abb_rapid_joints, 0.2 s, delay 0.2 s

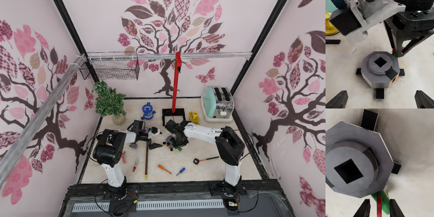R joints 48 112 79 -56 1 30, 250 -42 53, 4 2 -100, 28 -96 0, 24. L joints -15 104 45 2 65 55, 291 76 75, 0 -93 -37, -100 0 -1, 87. Camera -127 63 894, 65 -1 -76, -3 -100 -1
T_ROB_R: MoveAbsJ [47.6,111.7,79.1,-55.9,0.8,30.2], vmax, fine, tool0;
T_ROB_R: g_MoveTo 24.5;
T_ROB_L: MoveAbsJ [-14.6,104.1,44.5,2.0,64.8,54.9], vmax, fine, tool0;
T_ROB_L: g_MoveTo 87.2;

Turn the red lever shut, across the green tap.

T_ROB_R: MoveAbsJ [47.6,111.8,79.2,-55.8,0.8,30.2], vmax, fine, tool0;
T_ROB_R: g_MoveTo 0.0;
T_ROB_L: g_MoveTo 88.1;
